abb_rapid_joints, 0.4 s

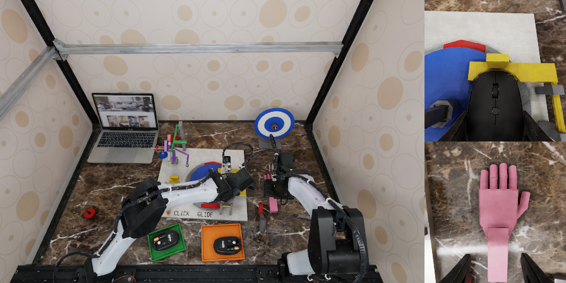R joints 2 82 47 -38 2 5, 289 -304 61, 29 -2 -96, -8 -100 0, 59. L joints -61 131 102 -35 -33 -51, 338 -114 57, 65 -4 -76, -4 -100 2, 61. Camera -135 -54 879, 65 0 -76, -1 -100 0
T_ROB_R: MoveAbsJ [1.7,81.9,47.4,-37.8,2.2,4.7], vmax, fine, tool0;
T_ROB_R: g_MoveTo 59.4;
T_ROB_L: MoveAbsJ [-61.0,131.4,102.0,-35.3,-33.1,-51.2], vmax, fine, tool0;
T_ROB_L: g_MoveTo 60.6;

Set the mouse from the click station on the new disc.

T_ROB_R: g_MoveTo 59.7;
T_ROB_L: MoveAbsJ [-61.3,131.9,101.7,-34.4,-33.9,-50.3], vmax, fine, tool0;
T_ROB_L: g_MoveTo 19.7;
